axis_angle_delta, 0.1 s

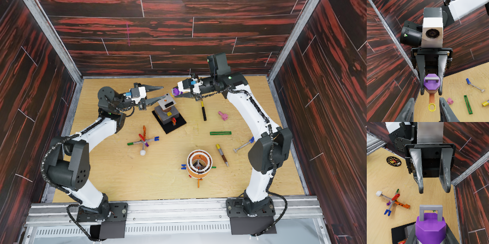R 378 -7 323, 2 94 -35, 87 16 47, 27. L 366 50 338, 13 -98 15, -86 -19 -48, 33. Camera -108 -8 936, 50 -3 -86, -3 -100 1

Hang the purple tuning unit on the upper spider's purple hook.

right position: 0.0 0.0 0.0; rotation: 0.36 -0.93 0.01 0.1; gripper: 0.0
left position: -1.1 1.0 0.3; rotation: -0.32 -0.57 -0.75 0.7; gripper: 3.4
